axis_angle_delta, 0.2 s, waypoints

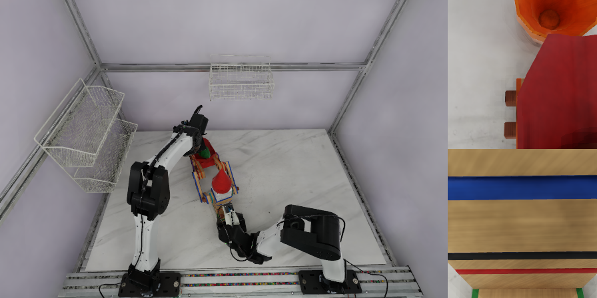R 239 43 13, 82 31 -48, 36 -93 0, 63. L 504 193 133, 48 18 -86, 36 -93 1, 3. Camera -127 62 878, 65 -1 -76, -2 -100 0

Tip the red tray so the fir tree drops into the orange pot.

right position: -1.6 -1.0 0.3; rotation: 0.28 0.93 0.23 1.1; gripper: 2.2
left position: -1.6 -0.8 -0.2; rotation: 0.50 -0.85 0.15 3.2; gripper: 0.0
